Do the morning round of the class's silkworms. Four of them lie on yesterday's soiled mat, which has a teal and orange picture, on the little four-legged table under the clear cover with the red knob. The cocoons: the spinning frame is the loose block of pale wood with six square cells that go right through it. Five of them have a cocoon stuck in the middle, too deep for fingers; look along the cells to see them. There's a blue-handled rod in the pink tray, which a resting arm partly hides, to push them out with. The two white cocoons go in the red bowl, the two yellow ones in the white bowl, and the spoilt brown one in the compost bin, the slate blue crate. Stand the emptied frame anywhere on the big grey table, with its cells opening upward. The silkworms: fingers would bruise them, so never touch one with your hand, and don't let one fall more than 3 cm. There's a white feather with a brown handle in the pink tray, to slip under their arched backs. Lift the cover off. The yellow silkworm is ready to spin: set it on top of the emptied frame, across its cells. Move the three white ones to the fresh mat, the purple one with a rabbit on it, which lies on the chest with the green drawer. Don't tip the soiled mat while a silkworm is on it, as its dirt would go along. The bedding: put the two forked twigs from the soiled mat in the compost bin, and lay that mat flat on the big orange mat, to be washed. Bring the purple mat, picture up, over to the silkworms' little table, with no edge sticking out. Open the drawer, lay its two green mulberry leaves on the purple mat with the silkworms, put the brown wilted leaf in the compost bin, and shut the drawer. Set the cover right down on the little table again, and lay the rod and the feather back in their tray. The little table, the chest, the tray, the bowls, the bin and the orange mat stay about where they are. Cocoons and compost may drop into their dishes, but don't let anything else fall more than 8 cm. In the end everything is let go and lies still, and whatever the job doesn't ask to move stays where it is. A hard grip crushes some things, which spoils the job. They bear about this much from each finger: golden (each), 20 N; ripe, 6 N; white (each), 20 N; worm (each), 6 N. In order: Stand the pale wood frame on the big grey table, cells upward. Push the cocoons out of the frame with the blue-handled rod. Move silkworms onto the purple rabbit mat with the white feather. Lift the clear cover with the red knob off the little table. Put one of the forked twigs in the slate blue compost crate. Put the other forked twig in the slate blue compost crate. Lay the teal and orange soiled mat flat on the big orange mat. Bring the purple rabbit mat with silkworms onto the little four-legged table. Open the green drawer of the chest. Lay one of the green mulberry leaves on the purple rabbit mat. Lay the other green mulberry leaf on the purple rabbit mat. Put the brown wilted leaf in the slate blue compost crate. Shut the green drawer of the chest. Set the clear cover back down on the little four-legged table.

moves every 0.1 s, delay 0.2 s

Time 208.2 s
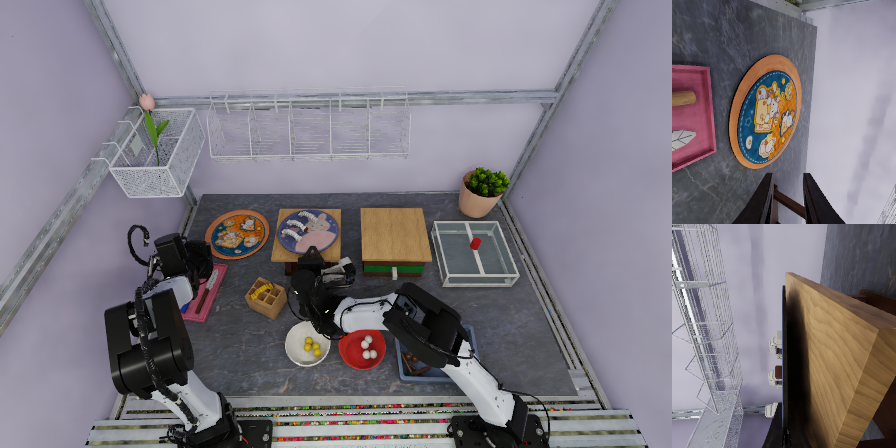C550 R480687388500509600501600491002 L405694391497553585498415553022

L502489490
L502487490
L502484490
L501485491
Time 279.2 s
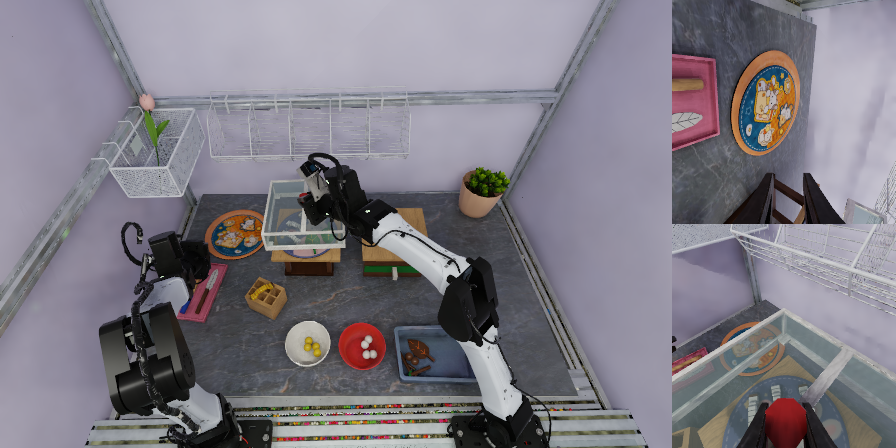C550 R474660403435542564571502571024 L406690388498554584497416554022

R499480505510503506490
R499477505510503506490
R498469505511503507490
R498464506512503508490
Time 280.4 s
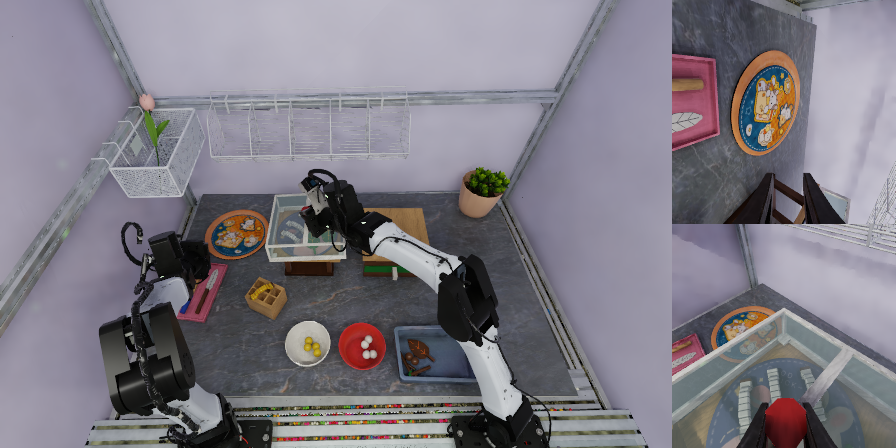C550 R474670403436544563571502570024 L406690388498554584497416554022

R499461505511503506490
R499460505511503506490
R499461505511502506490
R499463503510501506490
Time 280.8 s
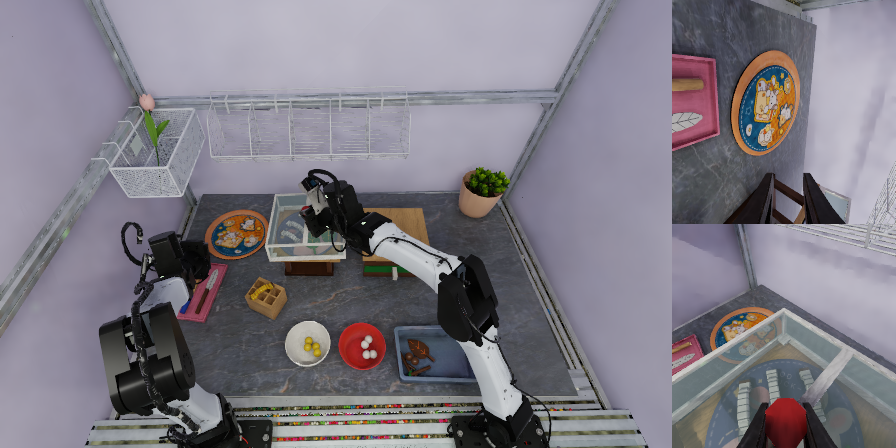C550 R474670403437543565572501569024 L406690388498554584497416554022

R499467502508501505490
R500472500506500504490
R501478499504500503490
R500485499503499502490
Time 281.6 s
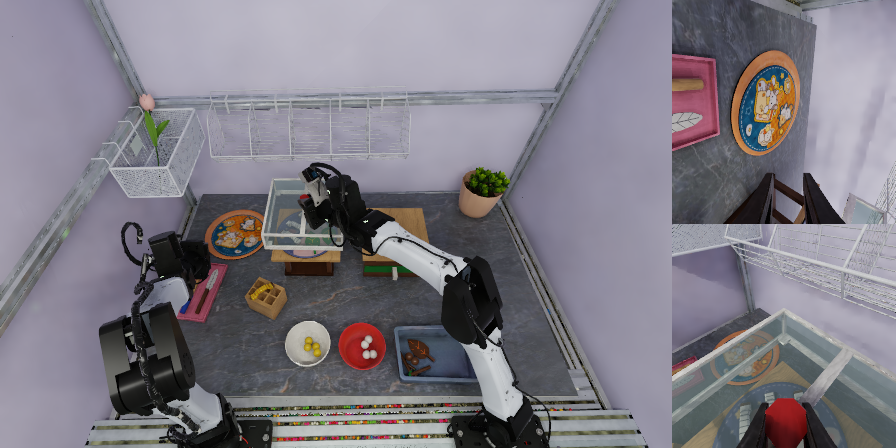C550 R474660404436533569573499568024 L406690388498554584497416554022

R499504500
R500504500
R500506500
R500506501
R500506501
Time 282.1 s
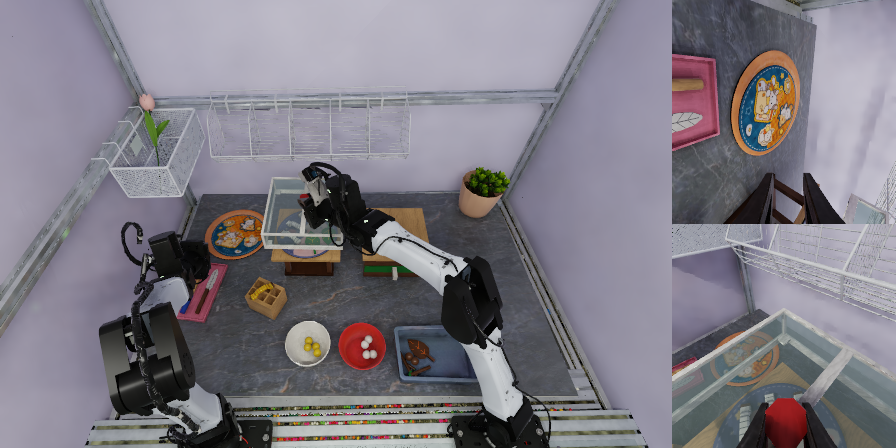C550 R473659404436533569573499569024 L406690388498554584497416554022

R500505500
R500506500
R500506501
R500505501
R500509501
R500512500498501499490
R500516500
R499520500498501498490
R499524500497501498490
R499528499497501497490
R498530499497501497490
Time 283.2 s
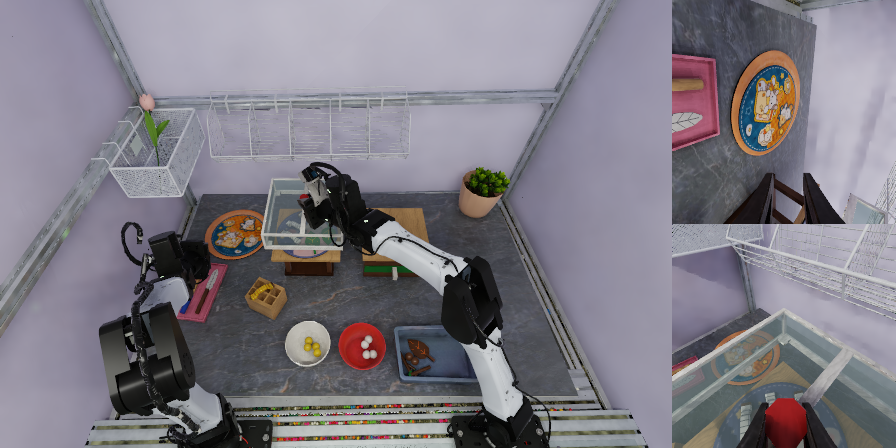C550 R474660404436534569573499569024 L406690388498554584497416554022

R498532499497501497490
R498530499498501498490
R497530499498501498490
R497530499
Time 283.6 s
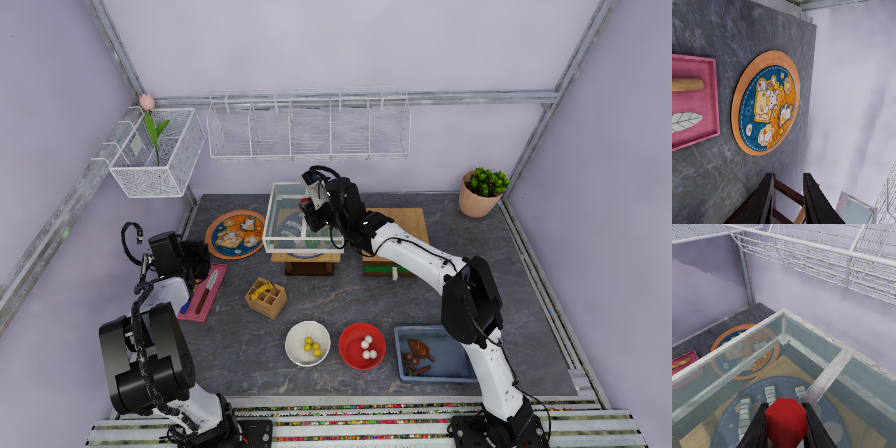C550 R474664404436536568573499569024 L406690388498554584497416554022

R497527500
R497527500
R497528500
R497529501
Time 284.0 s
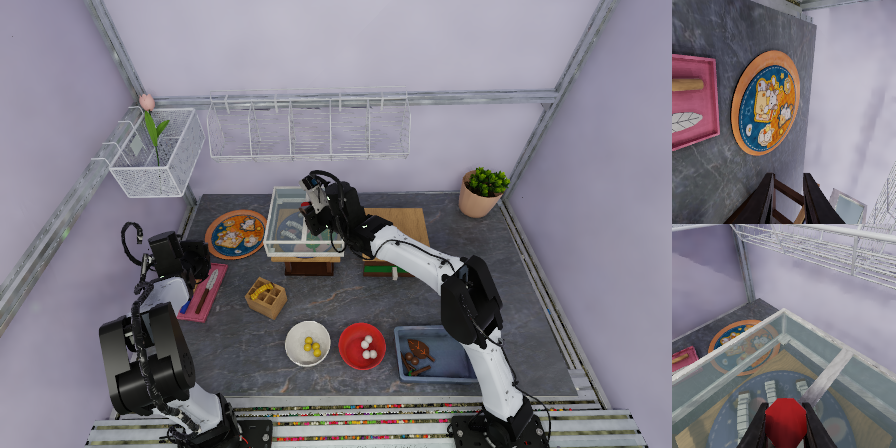C550 R474667403436536568573499569024 L406690388498554584497416554022

R497529501
R497529500
R498531500
R498529500
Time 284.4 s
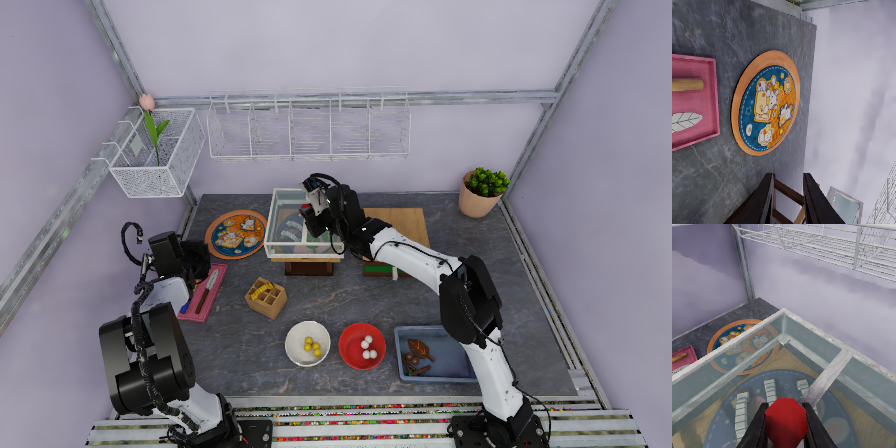C550 R474669403436536568573499569024 L406690388498554584497416554022

R497526500
R498523500
R498523500
R498523500
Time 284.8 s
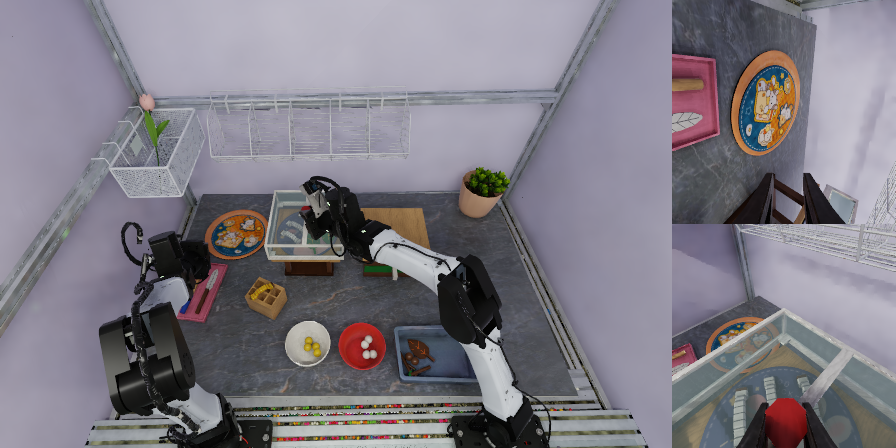C550 R474670403436536568573499569024 L406690388498554584497416554022

R498523500498501498490
R498522500498501498490
R499515499
R500505500
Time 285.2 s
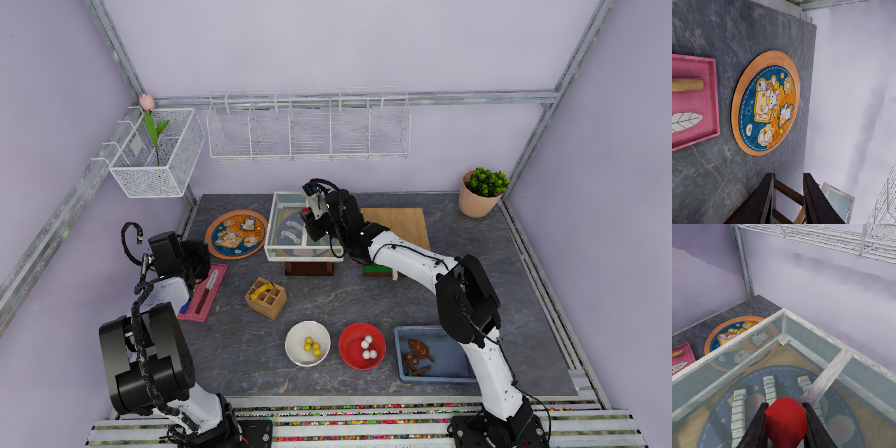C550 R473674403437537568573499569024 L406690388498554584497416554022

R501503500
R501503500
R501502500
R501503500
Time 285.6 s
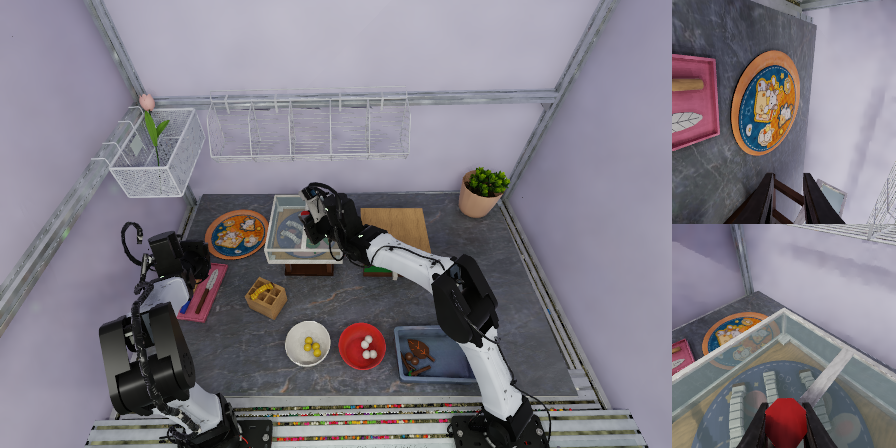C550 R473675403437537568573499568024 L406690388498554584497416554022

R501502500
R501502500
R501502500
R501502500
R501502500
R501502500
R501502500
R501502500
R501502499
R501502500
R501502499
R501502499
R501502500499500499527
R501502500499500499527
R500502499499500500519
R500502499
R500502499
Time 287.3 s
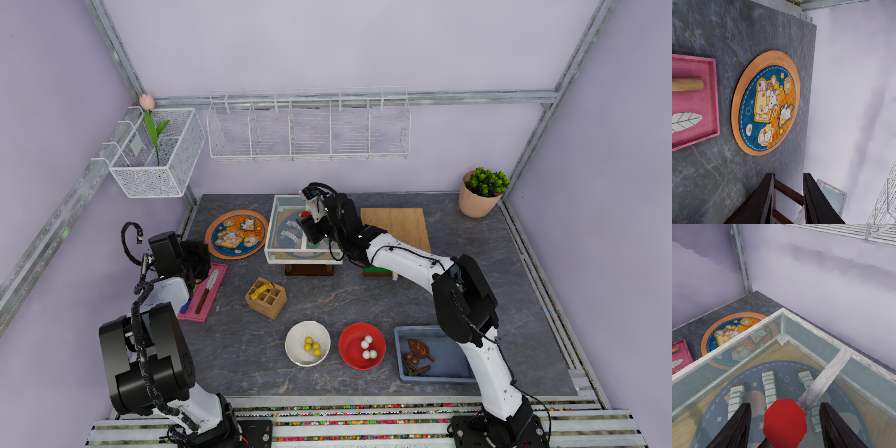C550 R473675404437537569574499568050 L406690388498554584497416554022

R500502499
R500502499
R500502499
R503496496
R505490493
R510483489
R513471485
R521464478
R526463472
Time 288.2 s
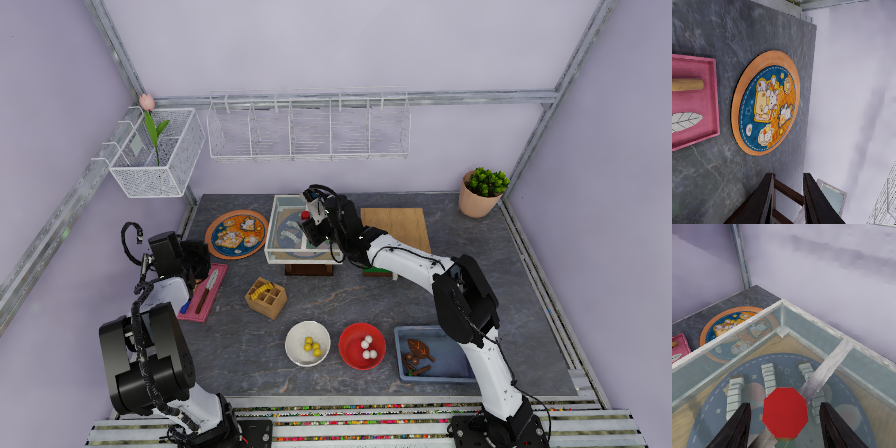C550 R475676402438540568574499568050 L406690388498554584497416554022

R531469468
R531473468502500502500
R531474469503500503500
R522477479503500503500
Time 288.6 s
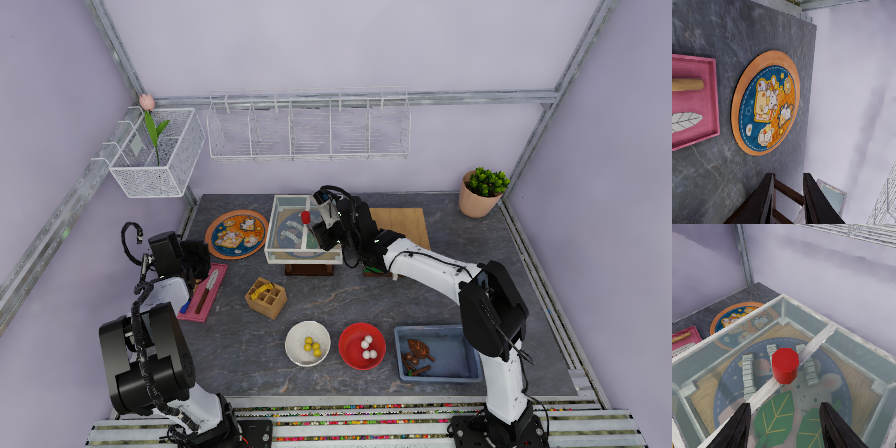C550 R484670391439541567574499568050 L406690388498554584497416554022

R522477480504500504500
R523477478504500504500
R529481472503500503500
R523477477503500503500
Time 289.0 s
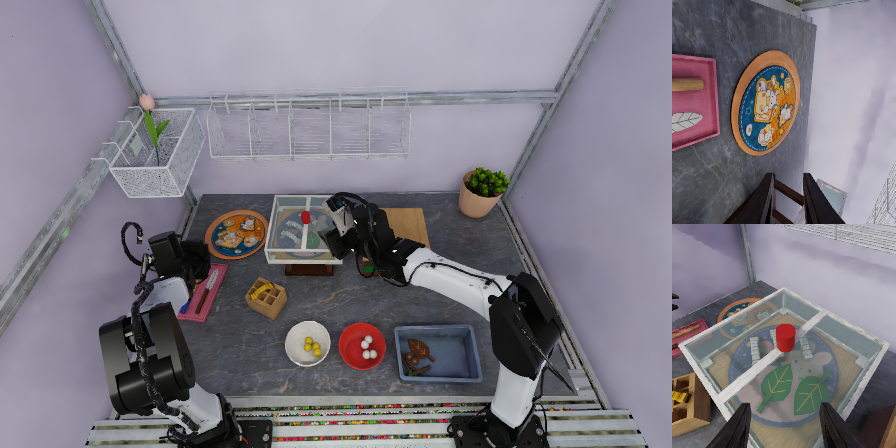C550 R491668383439541567574499568050 L406690388498554584497416554022

R520475481504499504500
R517480483503499503500
R517488483
R515489486
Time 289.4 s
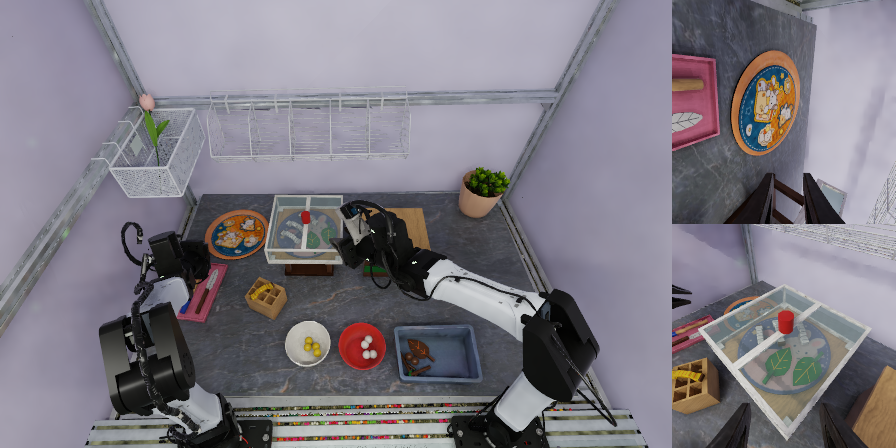C550 R498663375438539568573499568050 L406690388498554584497416554022

R514490489
R512492491
R510494494
R510494494
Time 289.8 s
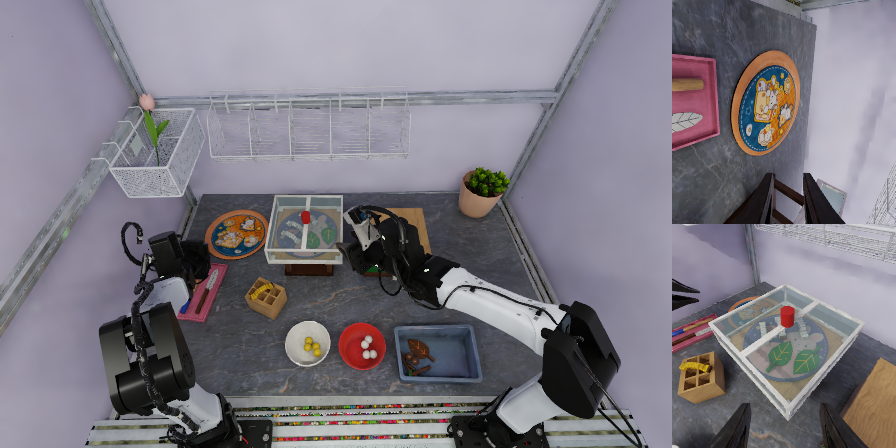C550 R501662371437538568573499568050 L406690388498554584497416554022

R510494494
R511494493
R511493493
R510494495
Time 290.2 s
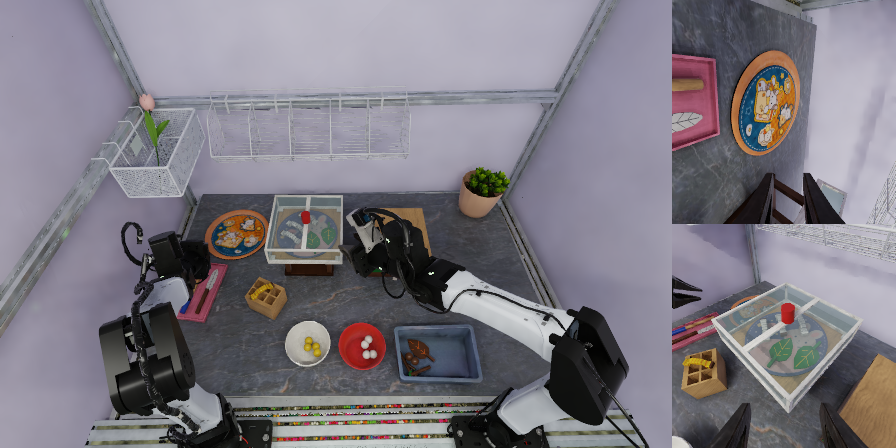C550 R503661370437538568573499568050 L406690388498554584497416554022

R508495497
R506496499
R505497499
R505496499
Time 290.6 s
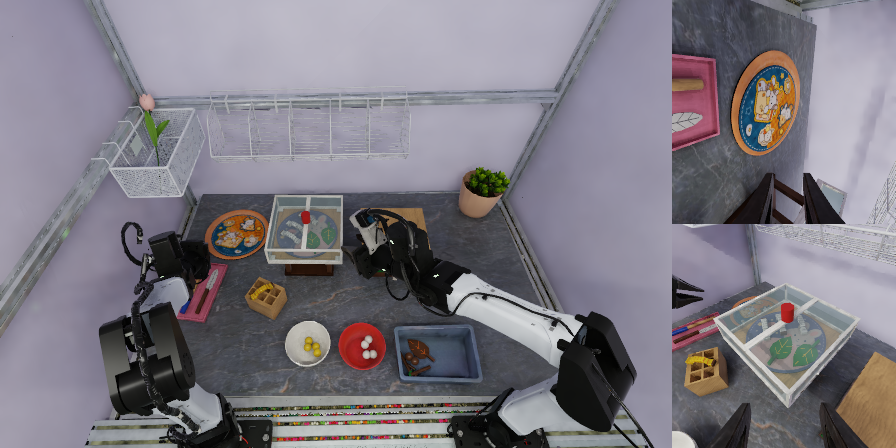C550 R504661369437538568573499568050 L406690388498554584497416554022

R504496499
R503496499
hold
hold
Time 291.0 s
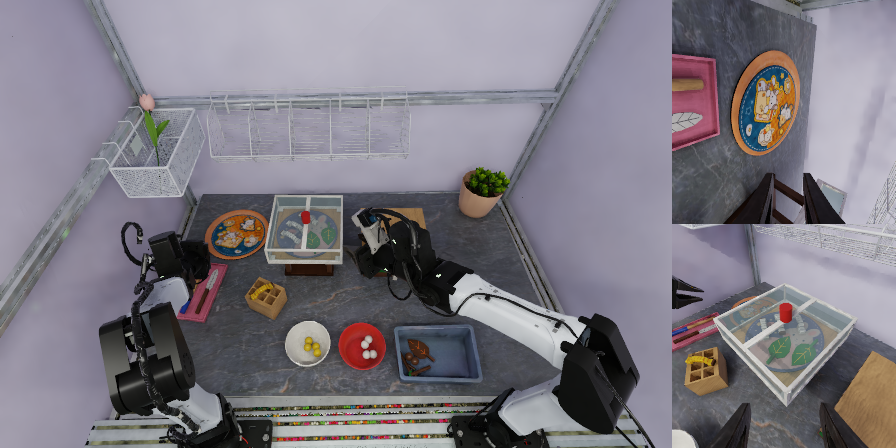C550 R505659368437537568573500568050 L406690388498554584497416554022

hold
hold
hold
hold
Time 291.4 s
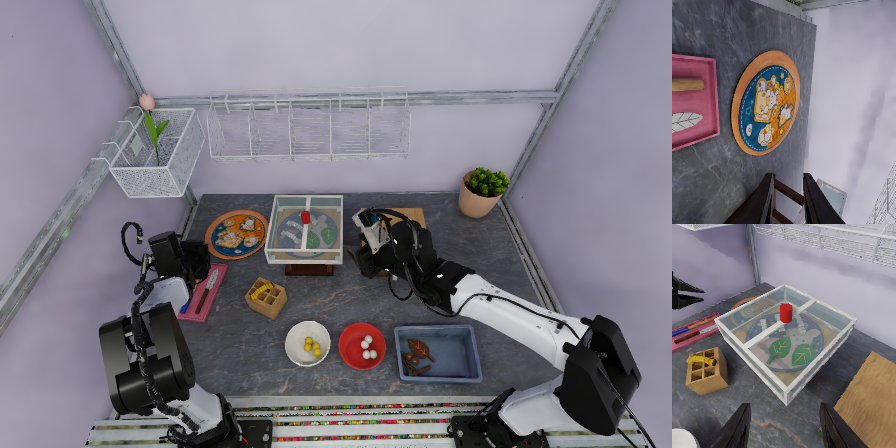C550 R505659368437537568573499568050 L406690388498554584497416554022

hold
hold
hold
hold
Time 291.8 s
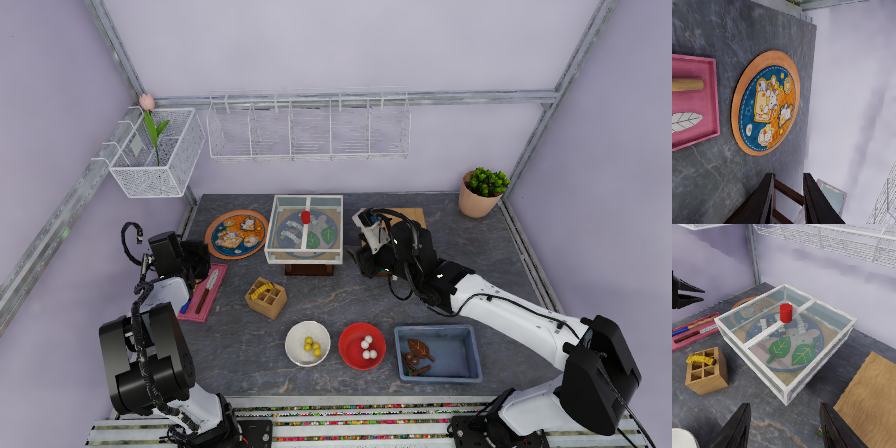C550 R505659368437537568573499568050 L406690388498554584497416554022

hold
hold
hold
hold
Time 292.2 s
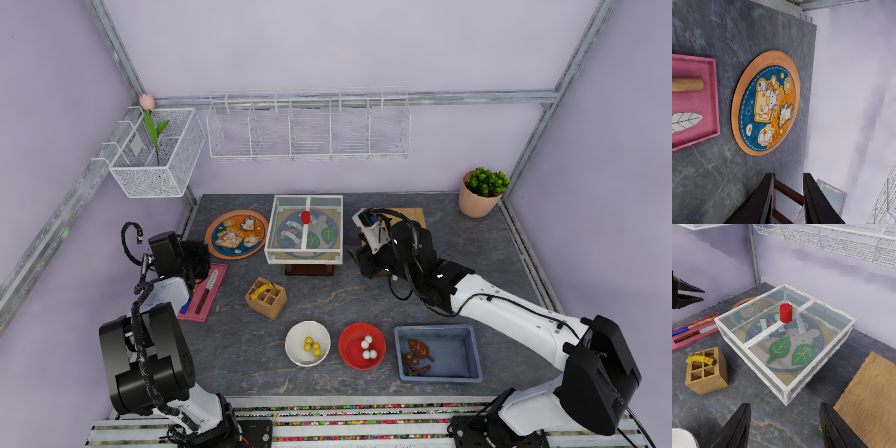C550 R505659368437537568573499568050 L406690388498554584497416554022

hold
hold
hold
hold
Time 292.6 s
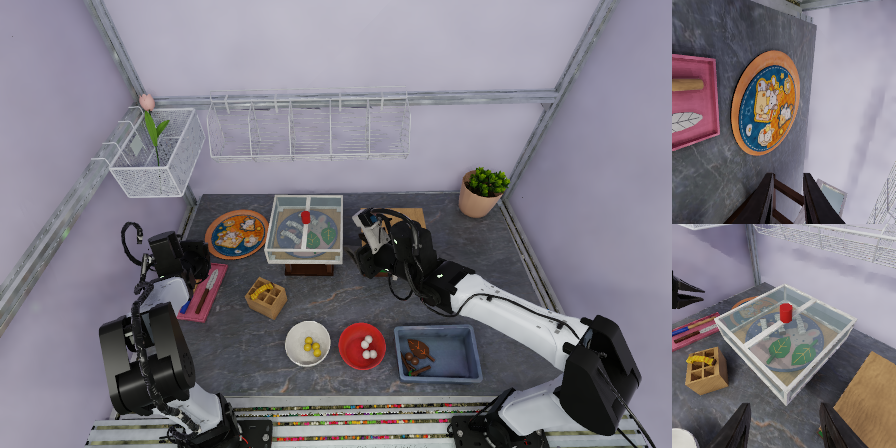C550 R505659368437537568573499568050 L406690388498554584497416554022

done
